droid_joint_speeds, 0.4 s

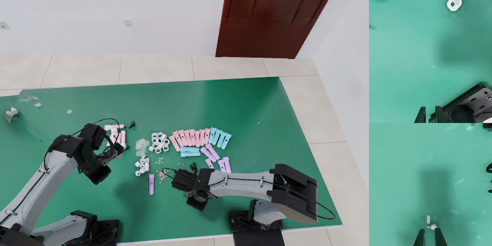R joints 68 85 44 -47 0 9, 88 -97 33, 2 3 -100, 85 -52 0, 12. L joints -17 70 59 -79 0 28, 171 255 145, -1 0 -100, -71 -70 1, 12. Camera -85 -31 900, 52 -3 -85, -7 -100 0

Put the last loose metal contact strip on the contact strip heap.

[0.01, 0.12, 0.00, 0.05, 0.01, 0.01, 0.86, 0.00, 0.00, 0.00, 0.00, 0.00, 0.00, 0.87]
